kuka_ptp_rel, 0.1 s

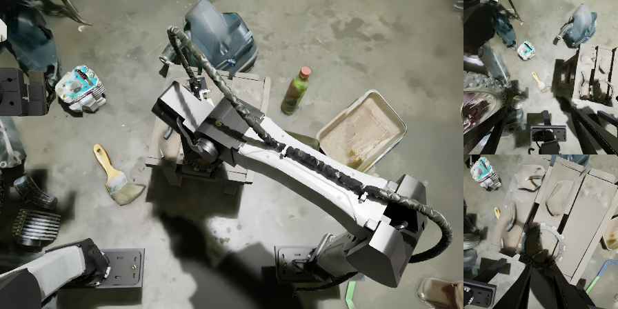R joints 53 96 84 -62 14 39, 253 10 410, 37 7 -93, 21 -98 1, 32. L joints 14 76 99 -85 6 12, 270 309 557, 48 1 -88, 1 -100 0, 93. Camera 4 1 1020, 33 -7 -94, -2 -100 7

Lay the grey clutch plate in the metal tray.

R: PTP_REL {A1 0.75, A2 1.27, A3 0.66, A4 0.58, A5 0.12, A6 0.77}
